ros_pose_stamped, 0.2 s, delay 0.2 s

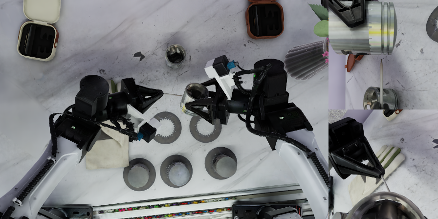R 338 -77 157, 13 91 -40, 69 -37 -62, 59. L 348 14 135, 26 -88 -39, -61 16 -78, 2. Camera 274 12 865, 5 -2 -100, -1 -100 2
right_pose: {position: {x: 0.3378, y: -0.0772, z: 0.1568}, orientation: {x: -0.789, y: -0.284, z: -0.254, w: 0.483}}
right_gripper: {position: 0.0588}
left_pose: {position: {x: 0.3477, y: 0.0137, z: 0.1348}, orientation: {x: 0.346, y: -0.758, z: 0.548, w: 0.076}}
left_gripper: {position: 0.0020}

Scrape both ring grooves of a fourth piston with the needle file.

right_pose: {position: {x: 0.3371, y: -0.0776, z: 0.1554}, orientation: {x: -0.789, y: -0.282, z: -0.252, w: 0.483}}
right_gripper: {position: 0.0188}
left_pose: {position: {x: 0.3469, y: 0.0131, z: 0.1354}, orientation: {x: 0.338, y: -0.761, z: 0.549, w: 0.073}}
left_gripper: {position: 0.0000}
